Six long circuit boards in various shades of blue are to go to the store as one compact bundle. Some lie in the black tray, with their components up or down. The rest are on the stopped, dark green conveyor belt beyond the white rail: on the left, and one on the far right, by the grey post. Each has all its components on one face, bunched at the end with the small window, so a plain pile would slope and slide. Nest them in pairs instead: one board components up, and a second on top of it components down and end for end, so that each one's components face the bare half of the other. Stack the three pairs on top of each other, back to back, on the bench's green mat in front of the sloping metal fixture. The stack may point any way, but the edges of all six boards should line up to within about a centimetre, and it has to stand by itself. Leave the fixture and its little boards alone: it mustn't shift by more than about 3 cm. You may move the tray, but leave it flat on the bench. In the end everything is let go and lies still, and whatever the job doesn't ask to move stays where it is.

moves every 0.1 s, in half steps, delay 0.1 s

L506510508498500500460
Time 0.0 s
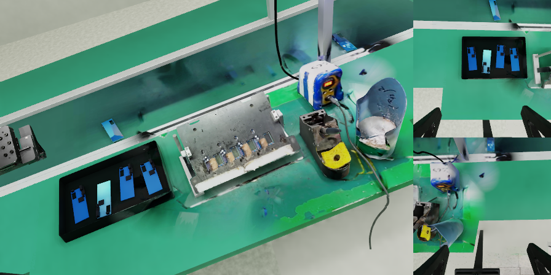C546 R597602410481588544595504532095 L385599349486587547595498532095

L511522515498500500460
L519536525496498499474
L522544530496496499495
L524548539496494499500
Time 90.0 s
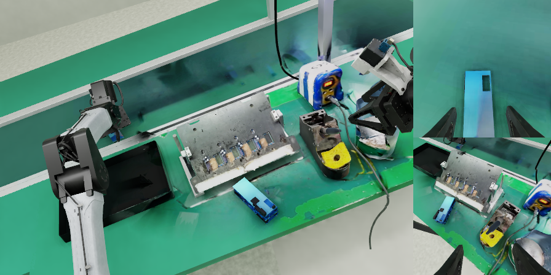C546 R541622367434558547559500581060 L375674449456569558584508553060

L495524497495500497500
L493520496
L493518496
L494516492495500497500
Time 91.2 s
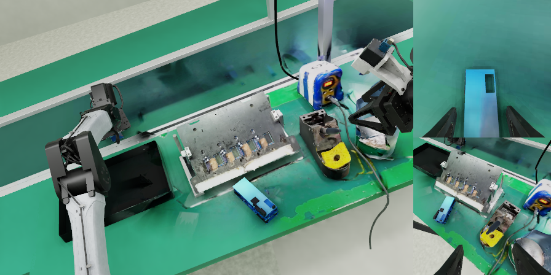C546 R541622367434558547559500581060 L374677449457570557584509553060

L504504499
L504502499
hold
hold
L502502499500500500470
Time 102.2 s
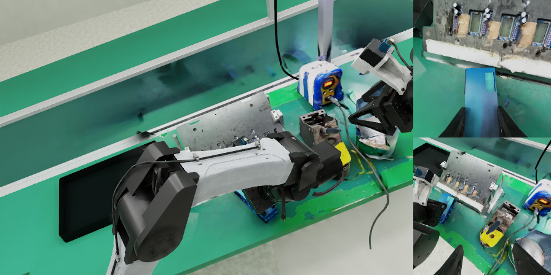C546 R541622367434558547559500581060 L486661361458575551582507557038

L497526505
L497526505
L497526505
L495524503
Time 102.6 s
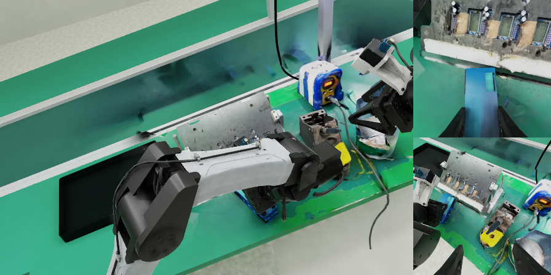C546 R541622367434558547559500581060 L486662361458575551582507557038

L498516501
L500506500
hold
hold
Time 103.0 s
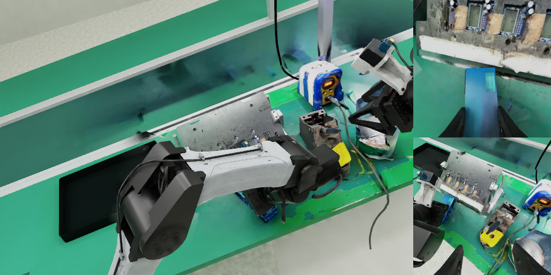C546 R541622367434558547559500581060 L486665361457575550581508558038

L500500498498500500523
L500500498498500500523
L500498498500500500517
hold
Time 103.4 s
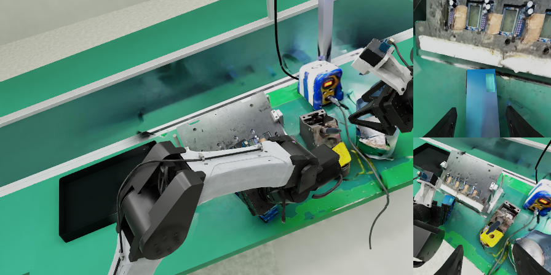C546 R541622367434558547559500581060 L486665361457575551581508557060

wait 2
L500490498
L501480496
L503462495
L504446493
L501428486
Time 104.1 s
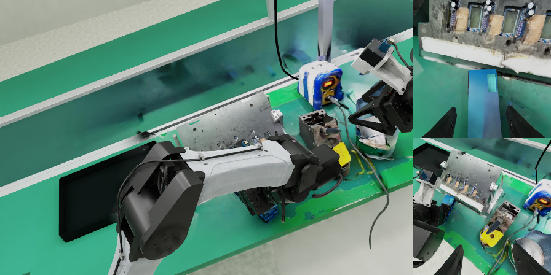C546 R541622367434558547559500581060 L486663361456575550581509557060

L491418477
L479412466
L475406459
L470416454
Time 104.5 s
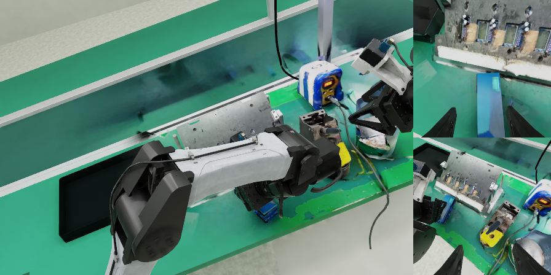C546 R541622367434558547559500581060 L484654359456574550581510557060

L462432452
L465456459
L473468469
L481474475
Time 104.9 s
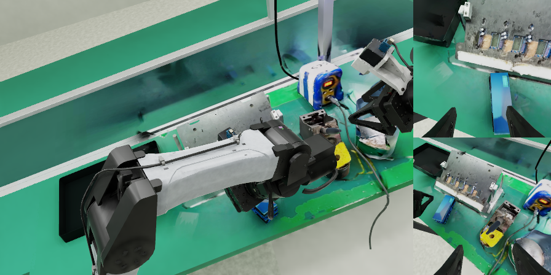C546 R541622367434558547559500581060 L480647354456574551581509557060

L485476478
L487476478
L488476481
L492476484
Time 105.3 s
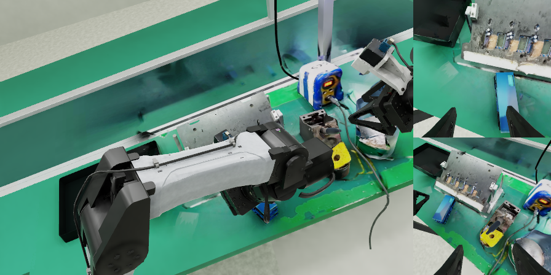C546 R541622367434558547559500581060 L478646352455574550581510557060

L493480486
L493482488
L495482488
L495482488
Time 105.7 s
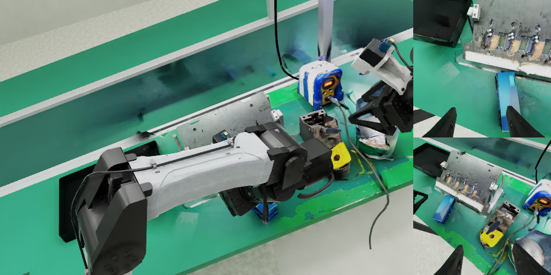C546 R541622367434558547559500581060 L477645352455574550581510558060

L496484491
L498490493
L499500496
L500504498
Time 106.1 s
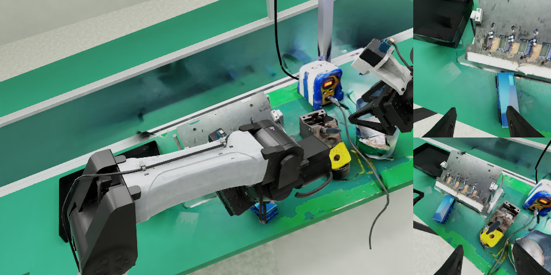C546 R541622367434558547559500581060 L477643350456574551581508558060

L500504498
hold
hold
hold
